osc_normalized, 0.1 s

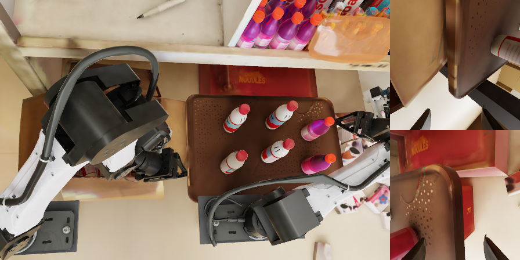R 263 -584 338, 36 52 -78, -6 -82 -57, 59. L 123 -80 364, -16 -67 -73, 1 -74 67, 50. Camera -4 12 1184, 28 -17 -95, -5 -99 16

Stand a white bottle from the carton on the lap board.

[0.001, 0.001, -0.005, 0.004, 0.000, 0.004, -0.27, 0.086, 0.154, -0.084, 0.140, -0.064, 0.054, -0.30]
